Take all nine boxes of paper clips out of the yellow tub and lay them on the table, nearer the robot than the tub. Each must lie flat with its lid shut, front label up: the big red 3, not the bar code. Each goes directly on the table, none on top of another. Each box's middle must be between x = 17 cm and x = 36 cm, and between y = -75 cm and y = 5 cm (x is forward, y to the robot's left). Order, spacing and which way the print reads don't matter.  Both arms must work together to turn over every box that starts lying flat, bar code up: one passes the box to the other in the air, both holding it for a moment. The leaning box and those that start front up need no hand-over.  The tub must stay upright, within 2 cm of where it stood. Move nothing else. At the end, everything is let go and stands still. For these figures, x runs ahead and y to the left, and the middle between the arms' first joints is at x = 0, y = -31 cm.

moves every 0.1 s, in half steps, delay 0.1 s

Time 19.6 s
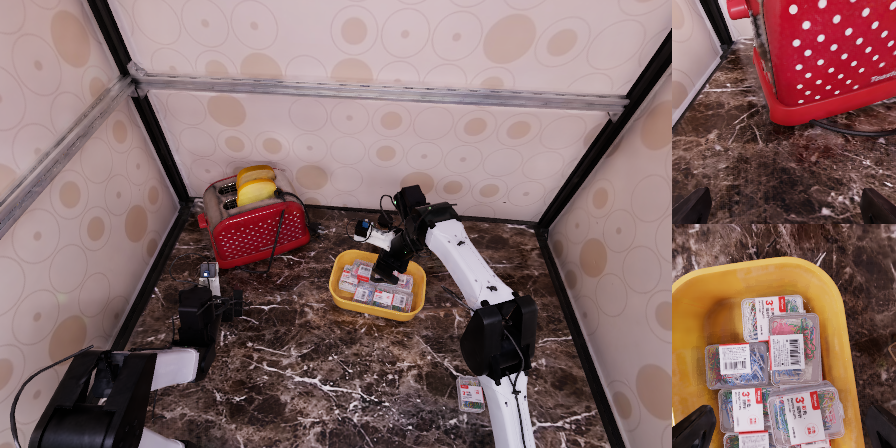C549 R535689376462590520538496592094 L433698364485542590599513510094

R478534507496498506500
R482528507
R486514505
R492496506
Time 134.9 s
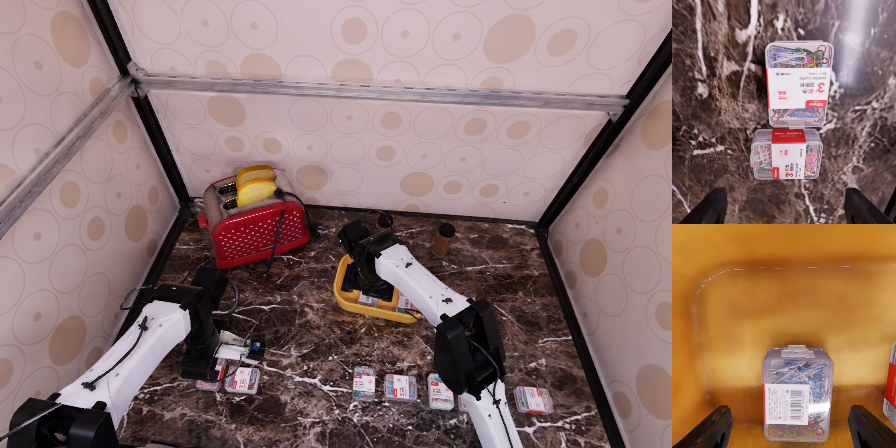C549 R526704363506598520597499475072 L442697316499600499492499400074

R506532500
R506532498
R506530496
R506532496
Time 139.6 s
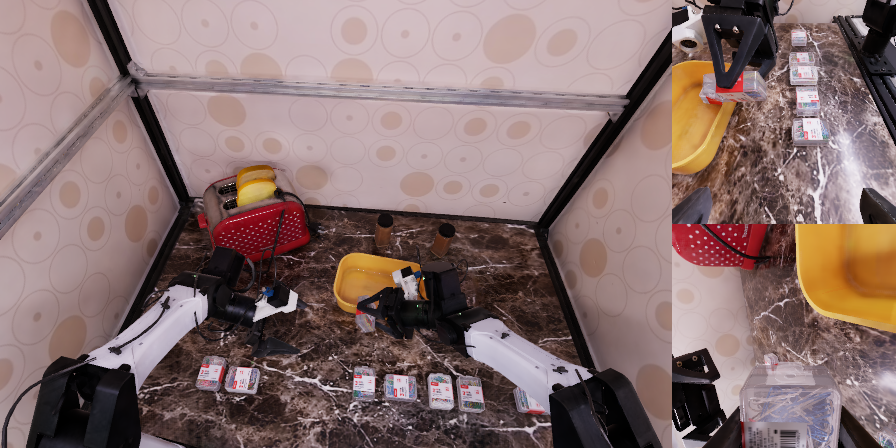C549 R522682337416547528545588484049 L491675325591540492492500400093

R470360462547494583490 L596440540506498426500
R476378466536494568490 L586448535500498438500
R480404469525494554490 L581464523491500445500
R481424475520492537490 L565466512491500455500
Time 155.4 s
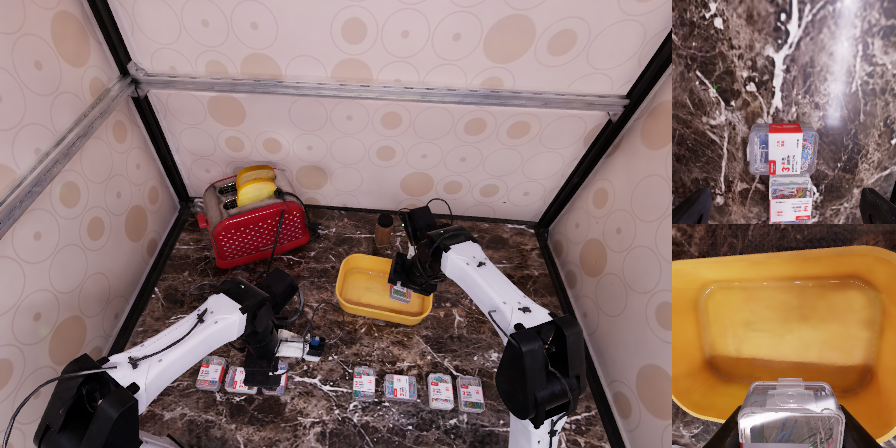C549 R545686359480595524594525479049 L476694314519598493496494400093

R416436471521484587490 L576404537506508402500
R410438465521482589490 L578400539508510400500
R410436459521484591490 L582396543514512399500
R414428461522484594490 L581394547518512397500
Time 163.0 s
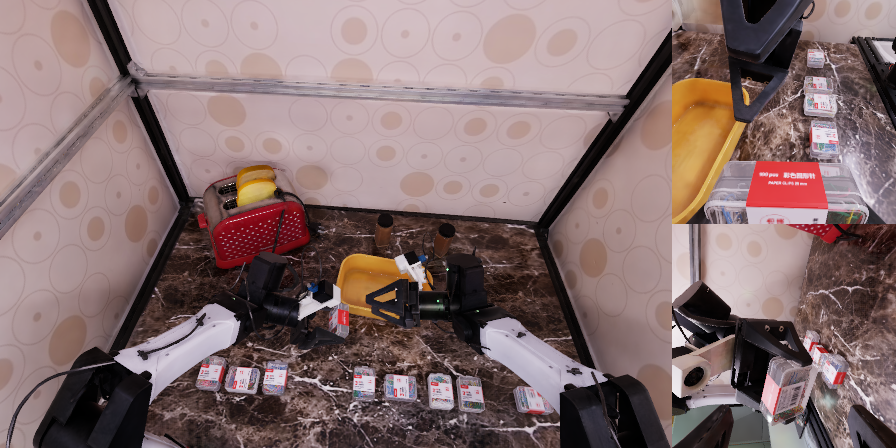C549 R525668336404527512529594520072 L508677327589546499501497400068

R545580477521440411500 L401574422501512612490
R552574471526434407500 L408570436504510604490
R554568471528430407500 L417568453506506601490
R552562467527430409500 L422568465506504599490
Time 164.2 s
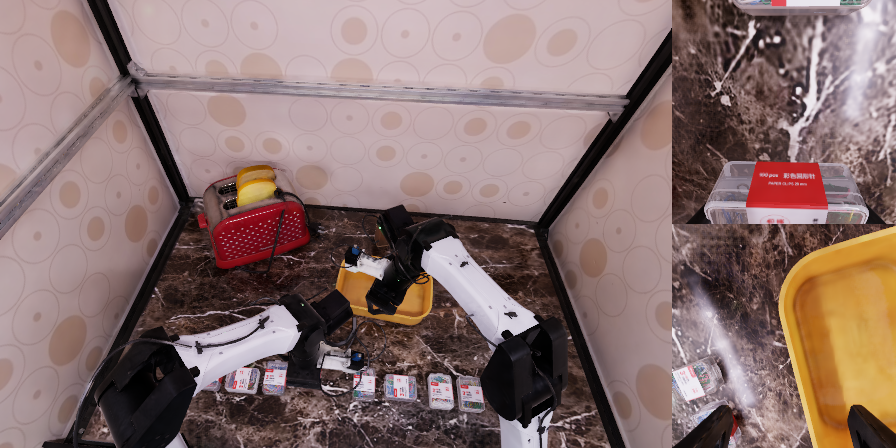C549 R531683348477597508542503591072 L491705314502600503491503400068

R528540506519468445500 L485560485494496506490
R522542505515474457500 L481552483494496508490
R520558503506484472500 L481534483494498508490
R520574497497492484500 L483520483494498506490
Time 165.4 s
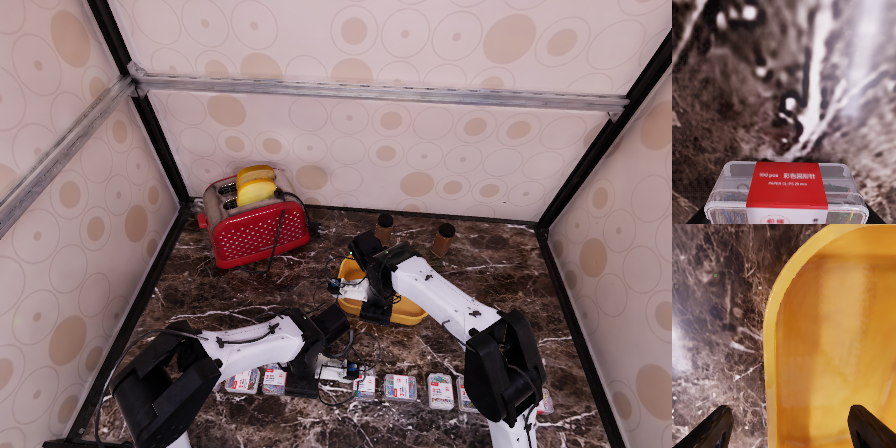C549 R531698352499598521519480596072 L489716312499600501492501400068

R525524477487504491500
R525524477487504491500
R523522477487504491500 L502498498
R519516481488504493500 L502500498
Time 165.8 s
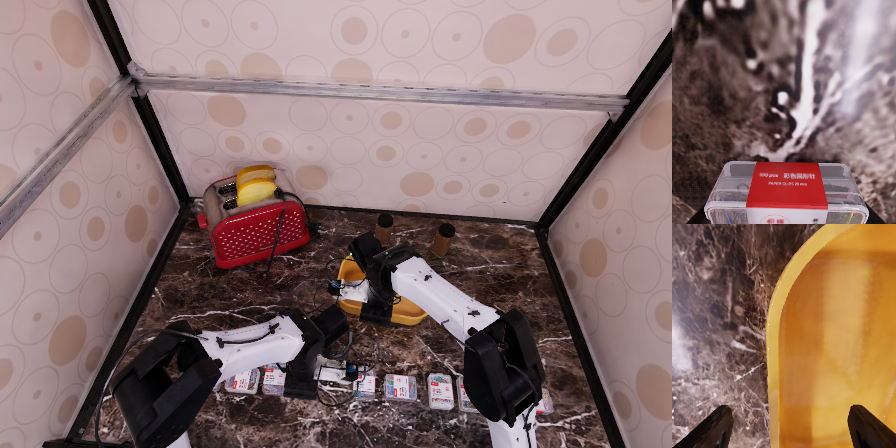C549 R531700351500598519519481596072 L488716312498600500492500400068

R513508489494504496500
R506500494
R502498496
R500496500
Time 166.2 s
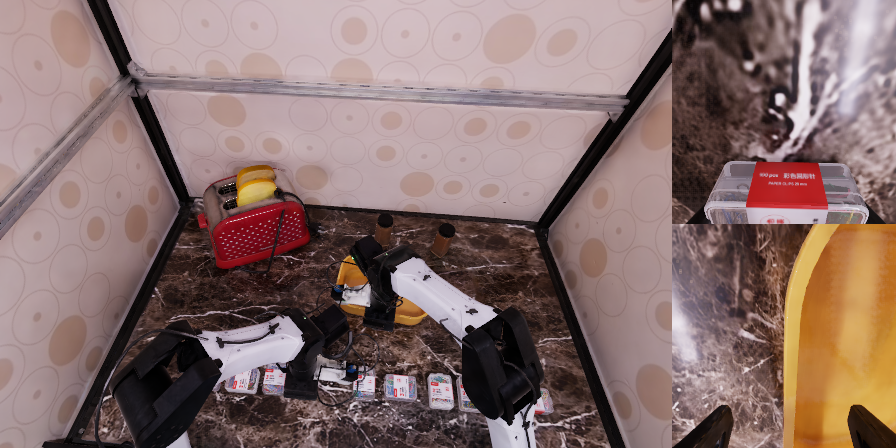C549 R533702349503599515519485597072 L488716311498600499492499400068

R498496502
R498494502
R498494502
R498494502
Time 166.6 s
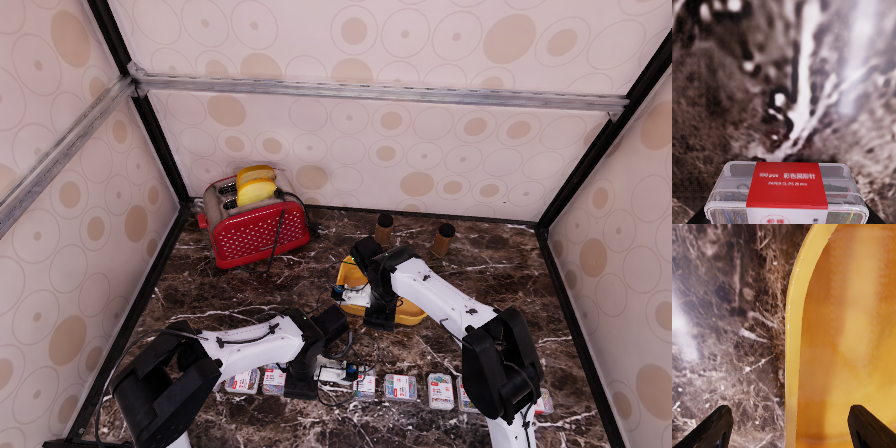C549 R534702349504599514520485597072 L488716311498600499492499400068

R498494502
R498494502
R498496502
R498496502
R498496502
R498496502
R498496502
R500496502
R500496502
R500496502500500502460 L502498502502500500527
R498494502500498502460 L502498502502500500527
R498494500500500502460 L502498502502500500524
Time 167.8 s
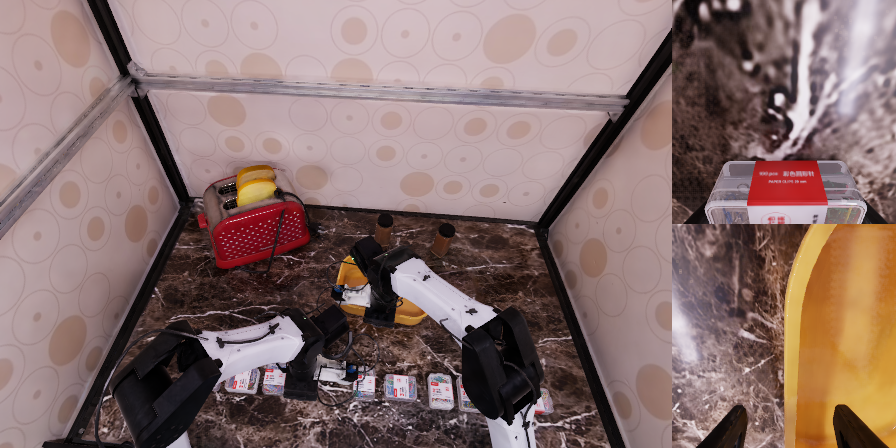C549 R534702349504599515520485597043 L488716311499600499492499400081

R500494502502500500468
R500494502502500500477
R500496502
R500496502
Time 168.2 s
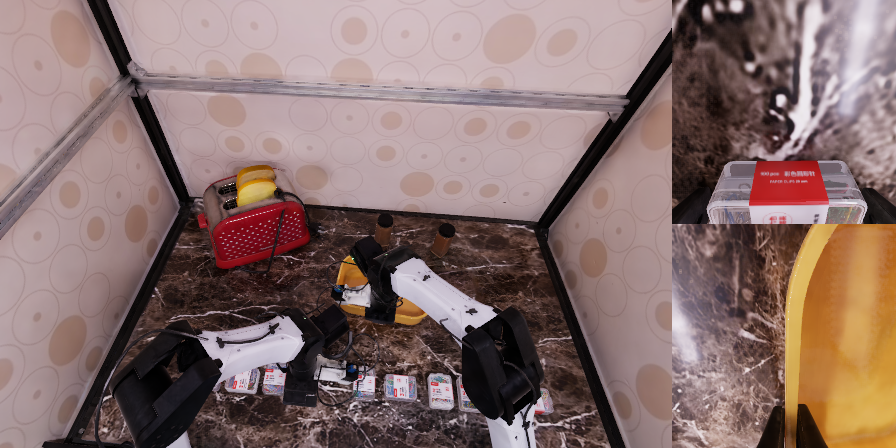C549 R534702349504599515520485597006 L488716311499600500493500400093

R500496502500498500495
R494496506500500500495
R487496509
R481496513 L500494502
R477500517502502500495 L500492502
R477512515 L500478502
R477524511494504498495 L500466500
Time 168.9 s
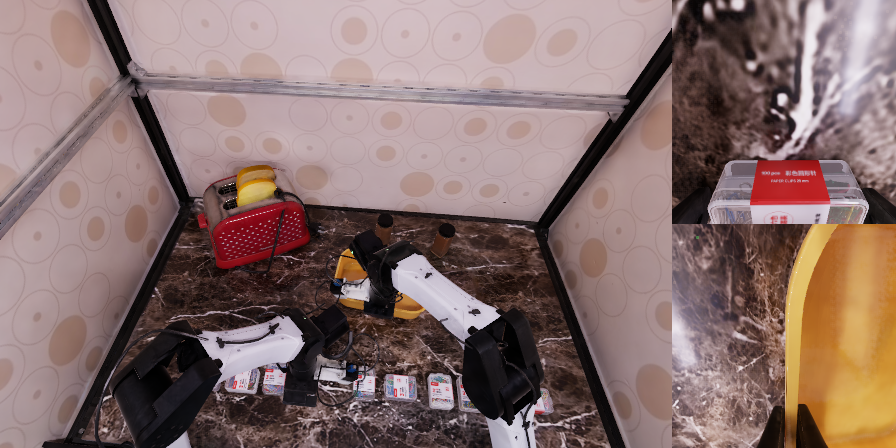C549 R532698351502598518521482596006 L488716311498600500493500400093

R482530505492502496495 L502444502
R486532499492502496495 L504430502
R490528495494500496495 L502440502
R490526495494500498495 L496448496
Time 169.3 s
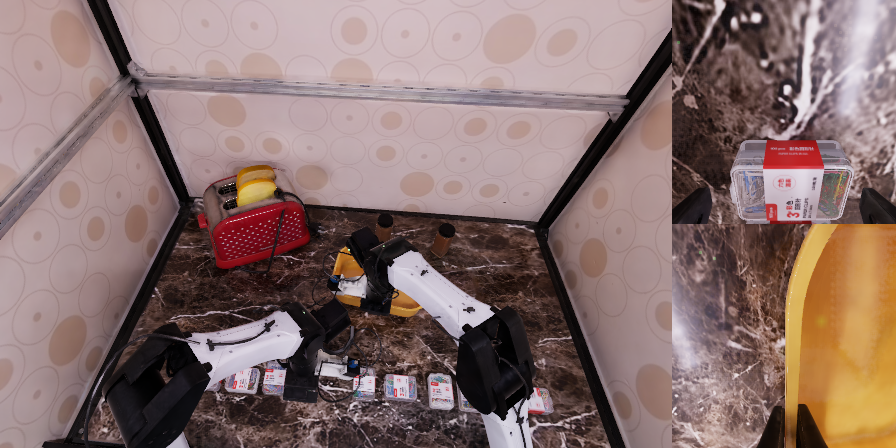C549 R531698352502599517523483596006 L489709312499600501493501400093

R490524497 L490456493
R490524497 L492458494
R490522499 L496458498
R492516500 L496462498
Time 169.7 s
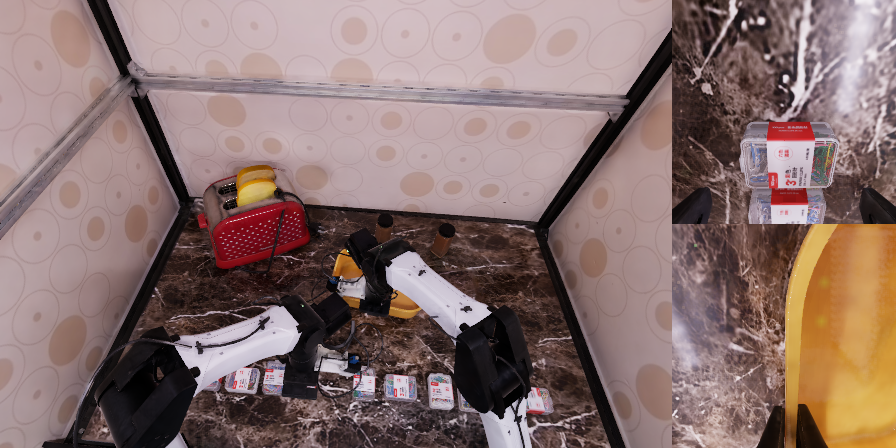C549 R530700352503599516522484596006 L489704312499600500493500400093

R496506500 L496466498
L496468498
R500496502 L498468500
R500496502 L500468500
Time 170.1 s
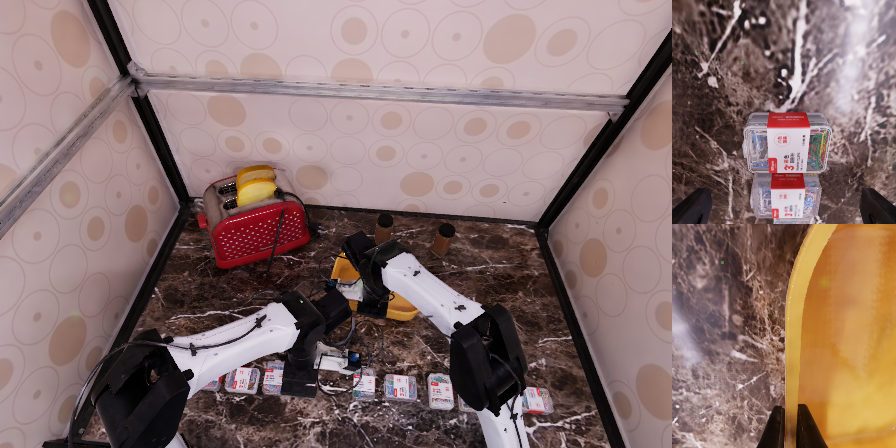C549 R530702352504599514522485596006 L489701312498600500493500400093

R500496502 L500474500
L498480500
L498484498
L500486500
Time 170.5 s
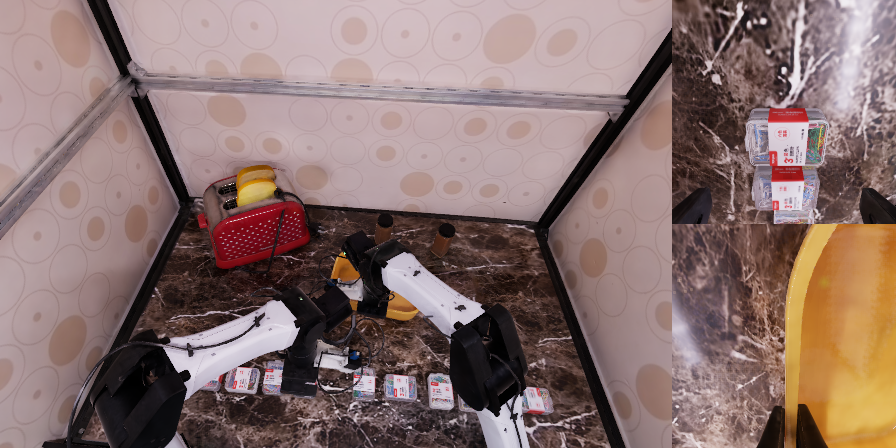C549 R529702352504599515522485596006 L489699312498600500493499400093

L500484500
L500486500
L502486502
L502492502
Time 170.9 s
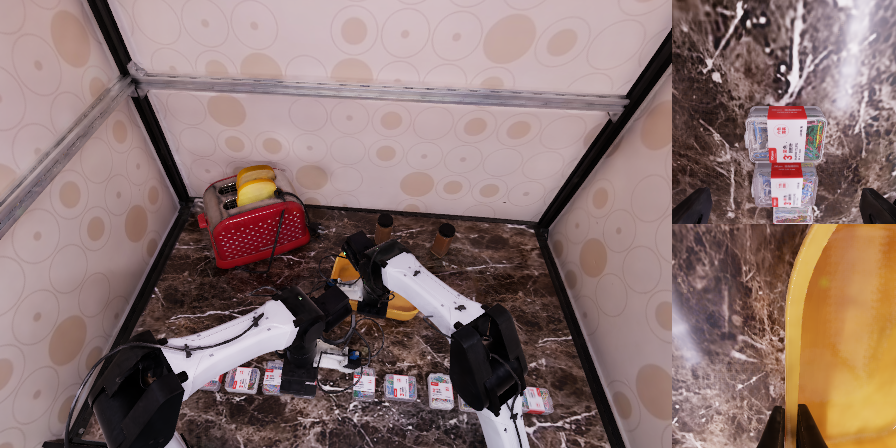C549 R529702352504599515522485596006 L488698312498600500493500400093

hold
hold
hold
R500498502502500500525
R500498502502500500525
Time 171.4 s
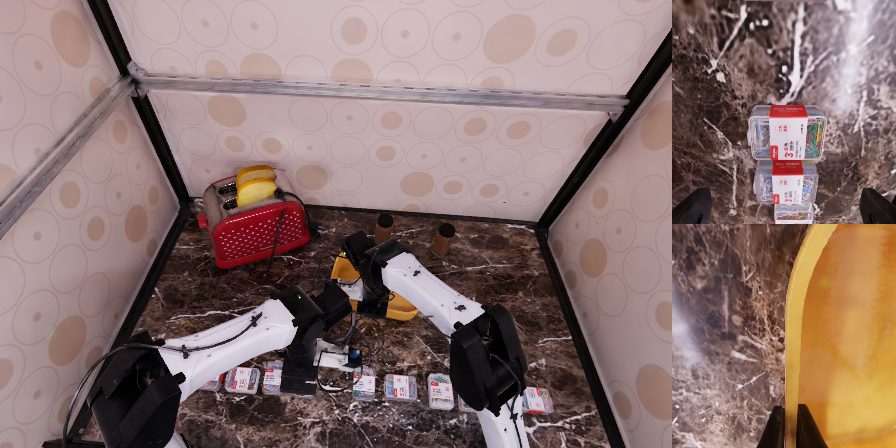C549 R529702352504599515522485596009 L489697312498600500493500400093

R500498502500500500519
hold
hold
R504504494
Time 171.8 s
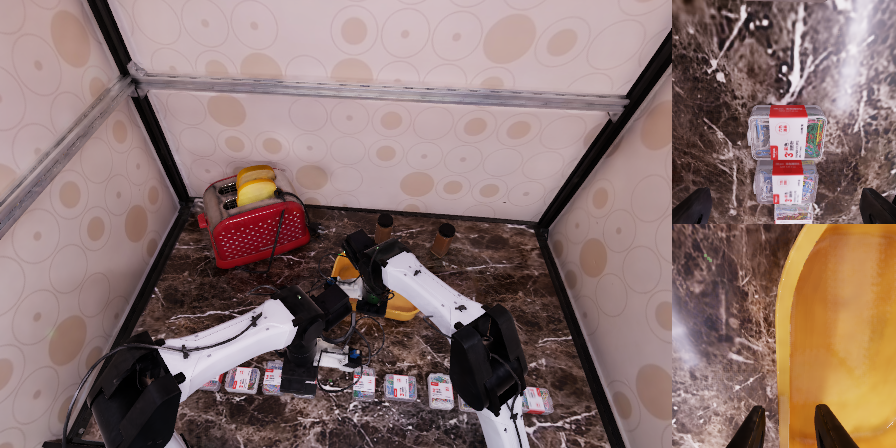C549 R529701353503599516522484596030 L489697312498600500493500400093

R504506494
R507492486496500496500
R511478481494500496500
R509462479492500496500
R505444480
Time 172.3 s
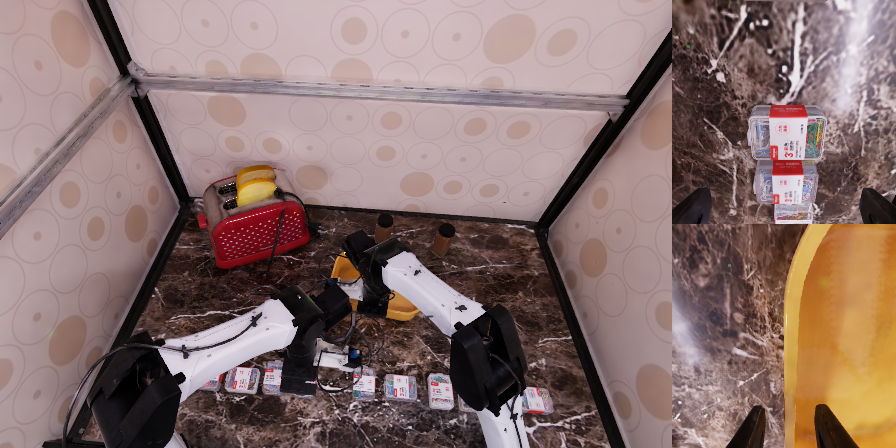C549 R530700351504599513522486596030 L489697312498600500493500400093

R501428484
R501424480
R497426484500500500500
R492430492504500502500
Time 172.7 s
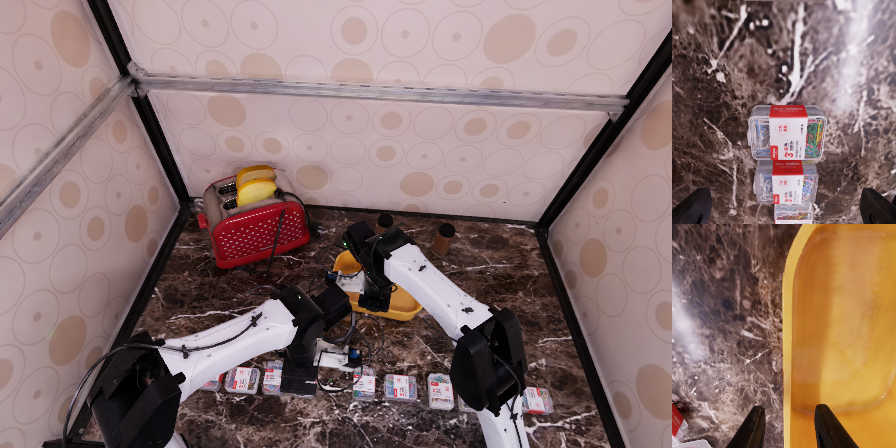C549 R530691351504599513522486596030 L489697312498600500493500400093

R497454490
R501476488
R503490488
R501490490
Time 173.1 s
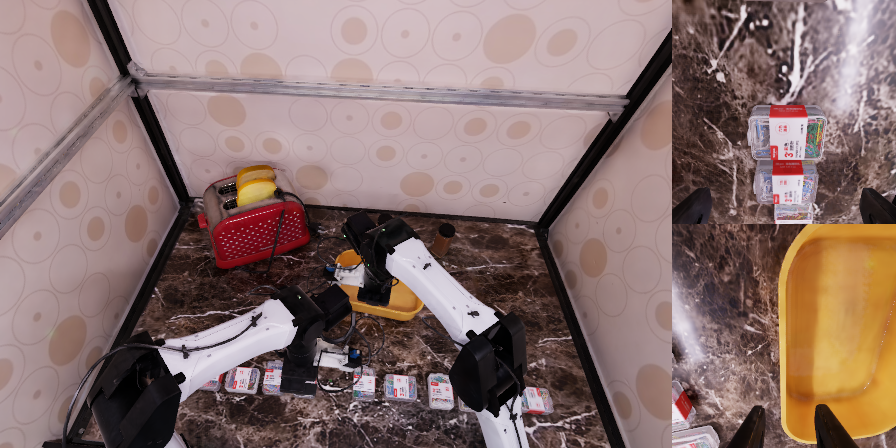C549 R529685351503599515523485596030 L489697312498600500493500400093

R498490492
R498490494
R498490496
R498490498
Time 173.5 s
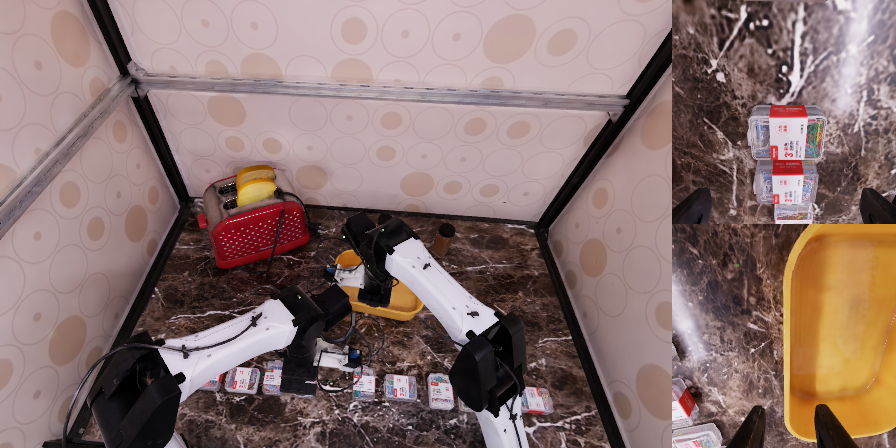C549 R529685350504599514523485596030 L489697312498600500493500400093

R500492498
R500494500
R500496500
hold
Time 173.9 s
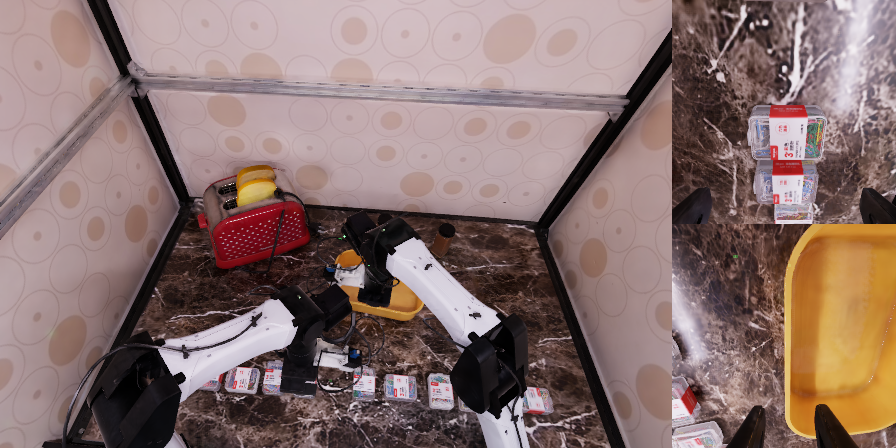C549 R529684350503599515523485596030 L489697312498600500493500400093

hold
hold
hold
hold
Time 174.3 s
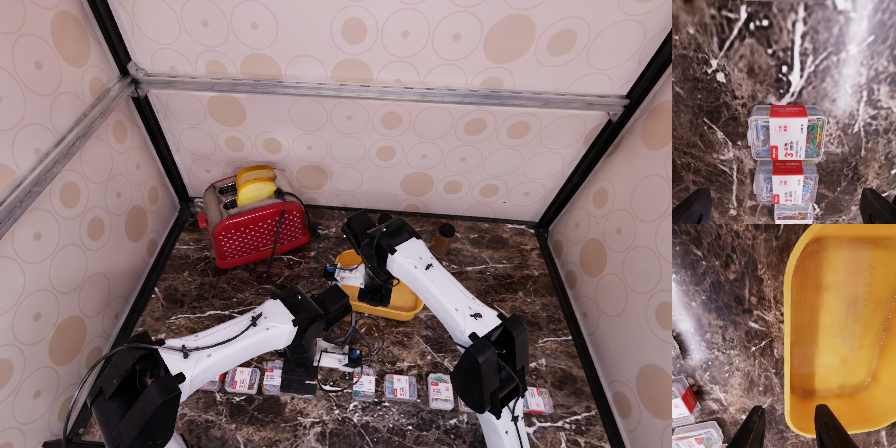C549 R529684350503599515523485596030 L489697312498600500493500400093

hold
hold
hold
hold
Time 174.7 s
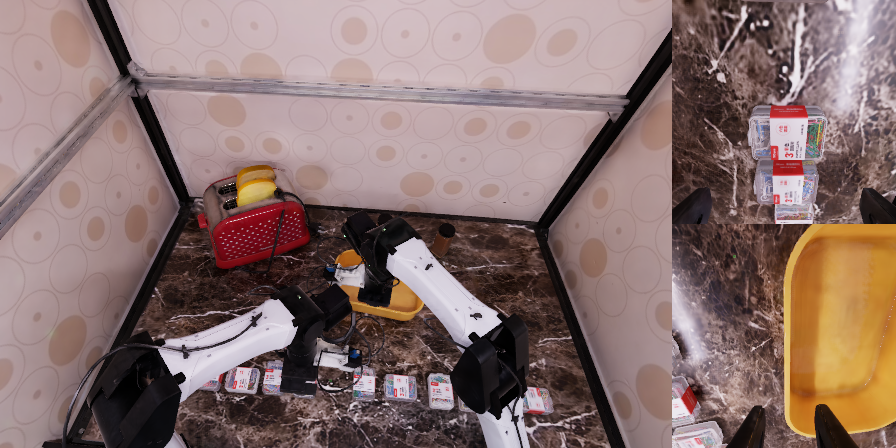C549 R529684350503599515523485596030 L489697312499600500493500400093

hold
hold
hold
hold
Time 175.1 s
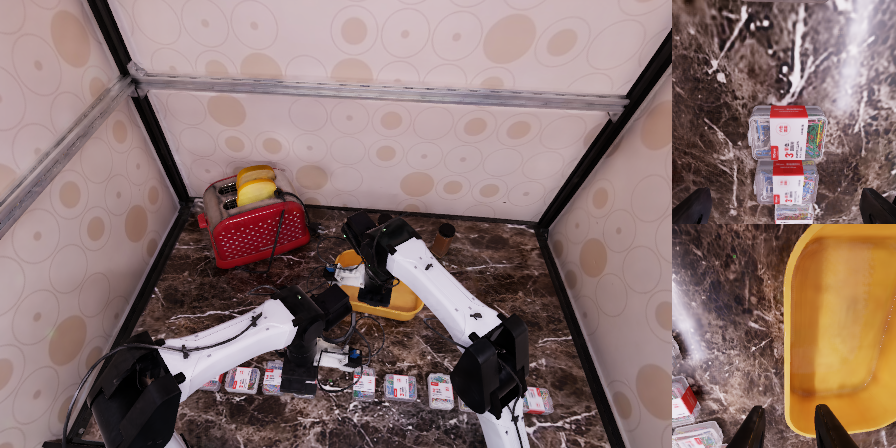C549 R529684350503599515523485596030 L489697312499600500493500400093

hold
hold
hold
hold
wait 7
done
